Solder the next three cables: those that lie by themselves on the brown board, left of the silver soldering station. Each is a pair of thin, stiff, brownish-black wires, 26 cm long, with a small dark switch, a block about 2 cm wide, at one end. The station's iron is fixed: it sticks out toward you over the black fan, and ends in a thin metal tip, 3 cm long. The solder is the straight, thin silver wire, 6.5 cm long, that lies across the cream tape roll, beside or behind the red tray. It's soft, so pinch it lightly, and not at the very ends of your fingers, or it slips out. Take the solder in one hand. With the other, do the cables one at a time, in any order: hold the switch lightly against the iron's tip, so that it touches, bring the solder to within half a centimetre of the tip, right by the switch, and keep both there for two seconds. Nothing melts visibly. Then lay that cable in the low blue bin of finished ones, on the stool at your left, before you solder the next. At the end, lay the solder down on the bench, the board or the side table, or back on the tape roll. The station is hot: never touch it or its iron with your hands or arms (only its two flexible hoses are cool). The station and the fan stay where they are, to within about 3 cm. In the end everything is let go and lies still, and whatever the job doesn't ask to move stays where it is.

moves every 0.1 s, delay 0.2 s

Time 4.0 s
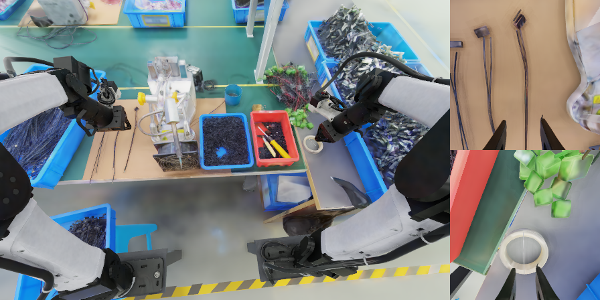C562 R585626332489598516585500553019 L423627337509596527599489503034

R498506499 L501506499493500500500
R496513497 L502512497485501500500
R495519495 L503519496480502500500
R495519495 L501522495481502502500
R496513497 L498515497488501503500
R496510497 L497512496491501503500
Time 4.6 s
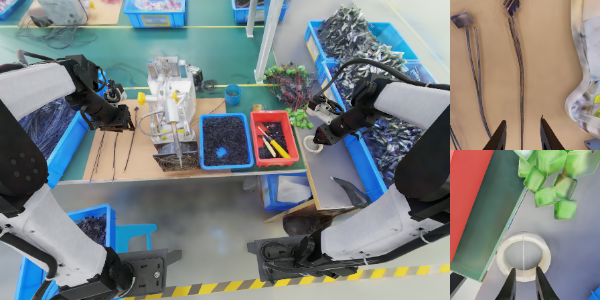C562 R585630332490598518585499553019 L425631336513599511599487503034

R497509499 L497510496493501503500
R497509499 L497511496493501503500
R496508498 L498510494494500502500
R497506498 L497509494496500502500
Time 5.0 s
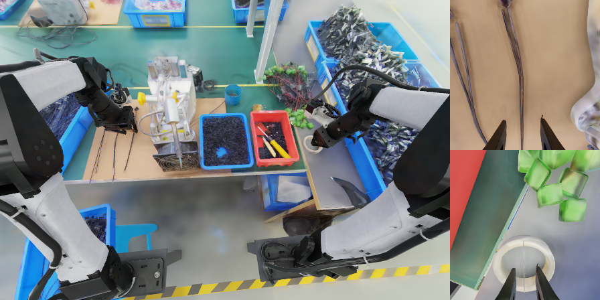C562 R585633332490598518585499553019 L425635337513599503599487503034

R497505498 L497508495497500502500
R497505499 L497510493496500502500
R497504498 L498509493496500502500
R497503499 L498509494497500503500
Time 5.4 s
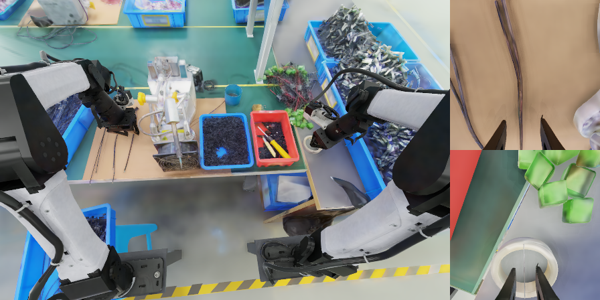C562 R585634332490598518585499553019 L425637337513599500599487503034

R497502499 L498508495497500503500
R497502499 L497507494497500502500
R497502499 L497507493497500502500
R497502499 L496505493497500502500
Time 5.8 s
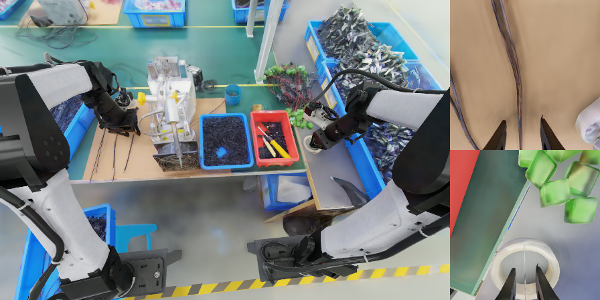C562 R585635332490598517585500553019 L426639337513599499599487503034

R498501499 L496505493497500502500
L496505493497500502500
L496505493497500502500
L497505493497500502500
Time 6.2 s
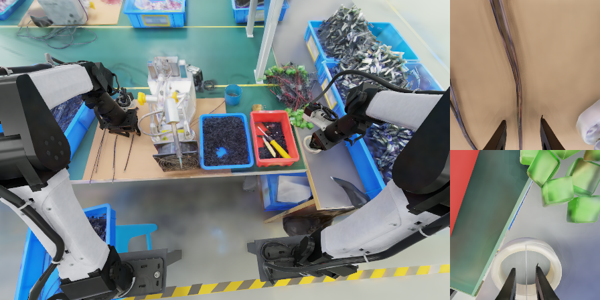C562 R585636331489598517585500553019 L426639337513599499599487503034

L497505494498500502500
L497505494498500502500
L497505494498500502500
L497505494
L498505494
L498505494
L499505494
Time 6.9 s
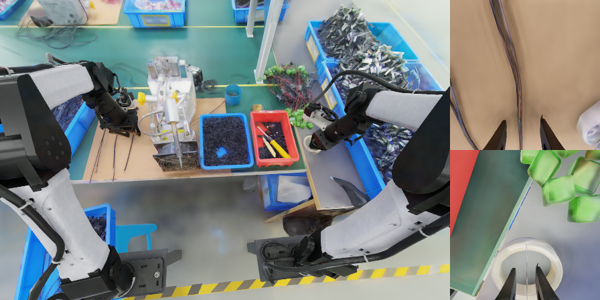C562 R585636331489598517585500553019 L426639337512599499599488503033

L499504494
L499504494
L499505494
L499505494
L499504494
R500500501500499500495 L499504494
R500500500500499500495 L499505494
R500500501500499500495 L499504494
R500500501500499500495 L499504494
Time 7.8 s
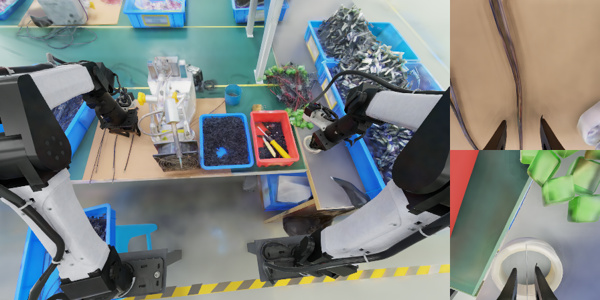C562 R585636331489598517585500553016 L426639337511599499599489503033

R500500501500499500495 L499504494
L499504494
L499505494
L499504494
